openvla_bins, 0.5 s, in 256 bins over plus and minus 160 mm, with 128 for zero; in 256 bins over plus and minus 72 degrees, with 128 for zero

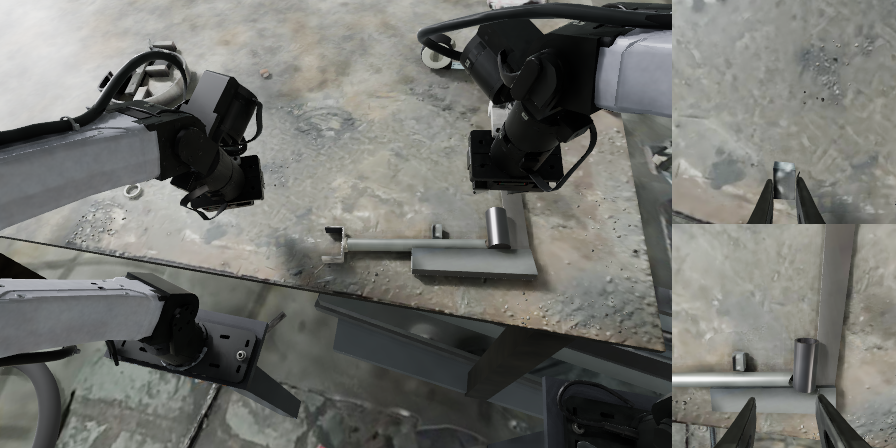R 215 -51 547, 9 32 94, 99 3 -11, 38. L -151 -44 643, 5 16 99, 99 -15 -2, 14. Camera 574, -11 -52 -85

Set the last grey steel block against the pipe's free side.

176 107 100 137 126 124 108 163 130 122 130 140 148 2
